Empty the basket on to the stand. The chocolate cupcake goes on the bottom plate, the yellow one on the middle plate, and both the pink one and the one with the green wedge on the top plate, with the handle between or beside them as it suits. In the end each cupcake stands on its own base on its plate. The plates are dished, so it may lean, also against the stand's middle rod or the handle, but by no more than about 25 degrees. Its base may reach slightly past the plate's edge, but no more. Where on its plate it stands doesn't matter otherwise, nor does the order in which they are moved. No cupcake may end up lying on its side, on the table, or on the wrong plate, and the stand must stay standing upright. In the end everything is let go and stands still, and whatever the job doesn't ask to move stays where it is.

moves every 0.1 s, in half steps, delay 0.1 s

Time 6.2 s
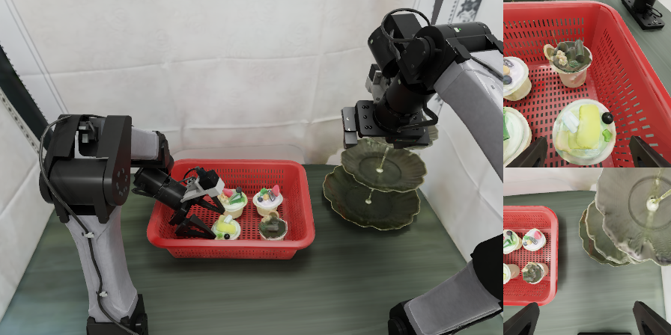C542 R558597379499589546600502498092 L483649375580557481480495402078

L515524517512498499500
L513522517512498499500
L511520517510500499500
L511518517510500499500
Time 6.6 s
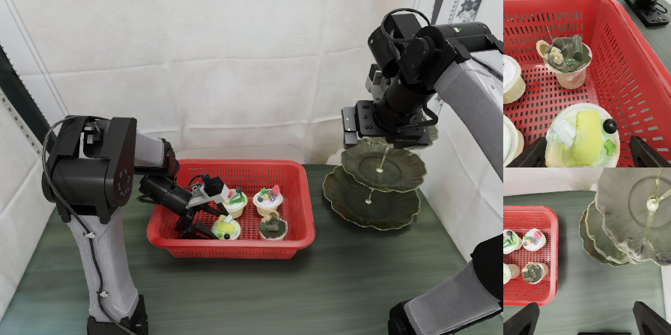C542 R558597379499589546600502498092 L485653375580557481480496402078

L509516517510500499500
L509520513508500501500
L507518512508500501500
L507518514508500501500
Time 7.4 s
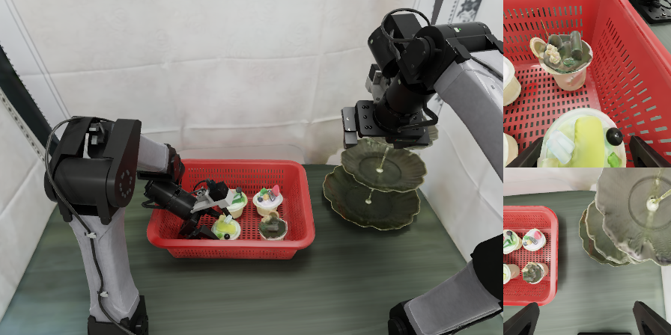C542 R558597379499589546600502498092 L487655374580558482480497402078

L501512512
L501512512
L501512512
L501512512
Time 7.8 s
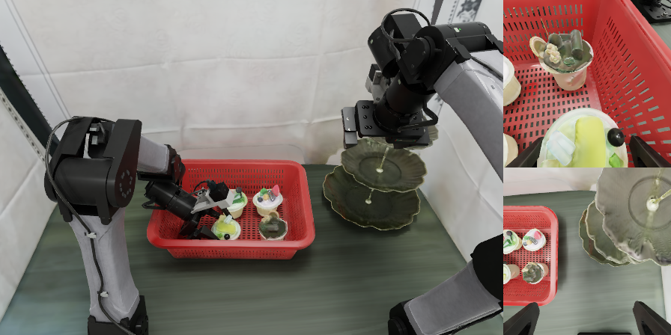C542 R558597379499589546600502498092 L487656374580558482480497402078

L501510510
L501508508
L500504504
hold
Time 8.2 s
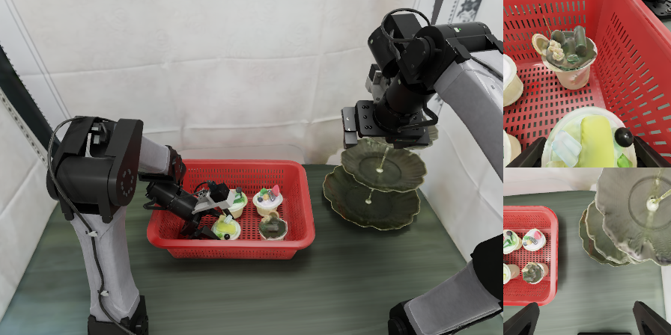C542 R558597379499589546600502498092 L487657375580558483480499402078

hold
hold
hold
L498502500500500500460
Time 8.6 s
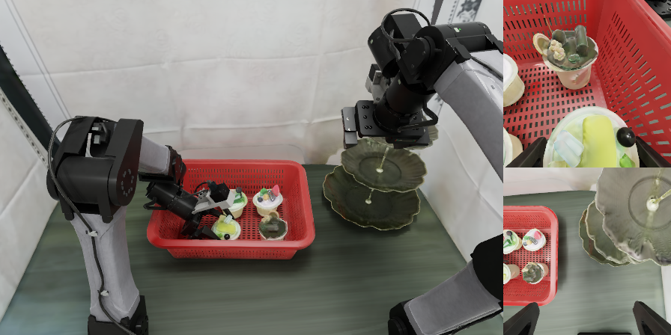C542 R558597379499589546600502498092 L487657376580558484480499402078

L498500500500500500460
L498500500500500500460
L498500500500500500460
L500500500500500500460
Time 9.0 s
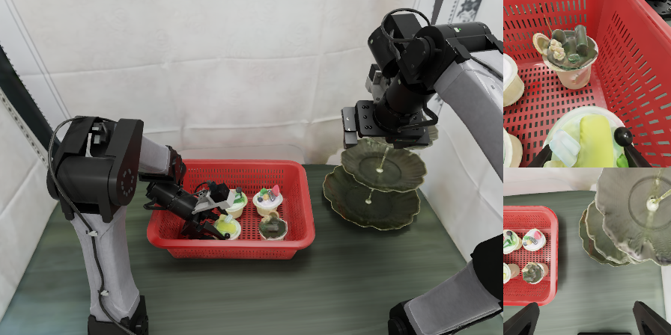C542 R558597379499589546600502498092 L487657376580558483480499402053

L500500500500500500460
L501474492494500500490
L501450486488500501490
L510412497488496499490
L521378515494492498490
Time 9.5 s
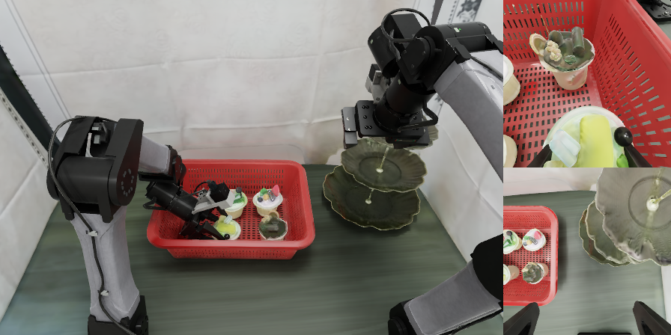C542 R558597379499589546600502498092 L487656375580558481480495402053

L538362535504490494490
L552360539507488490490
L560378540505486488490
L562392538503486488490
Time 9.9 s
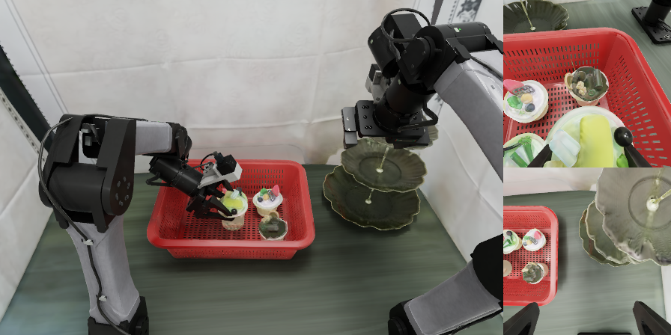C542 R558597379499589546600502498092 L493640381581557486484498401053

L563402544505486486490
L567404552511486485490
L568406557515484483490
L572408557515484483490
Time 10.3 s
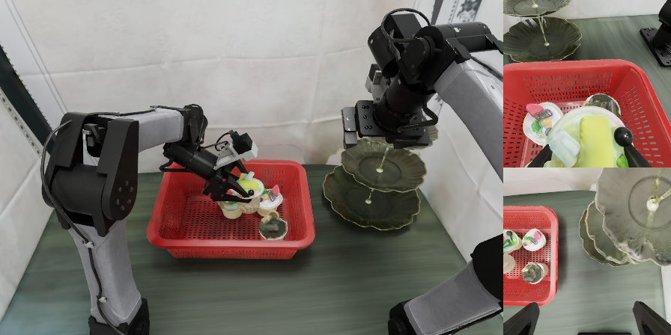C542 R558597379499589546600502498092 L502632386583555489489496401053

L574408559515484483490
L578404561517484483490
L580410563517484483490
L580420563515484483490
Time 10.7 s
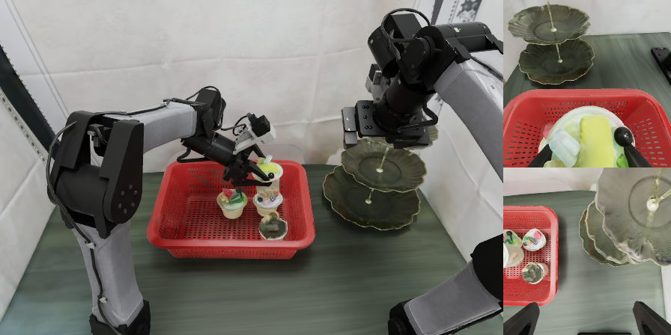C542 R558597379499589546600502498092 L512624391586551494495497400053

L580434565513482487490
L582444567513480489490
L584450568513480489490
L584448566513482489490
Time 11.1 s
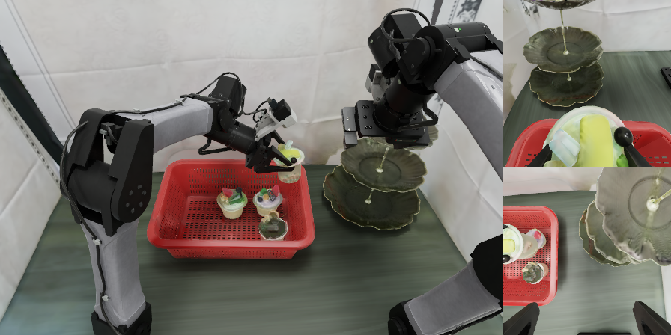C542 R558597379499589546600502498092 L524619396588547498500496400053

L582448563513482489490
L578450559515484489490
L571458551515486491490
L563460544513488491490
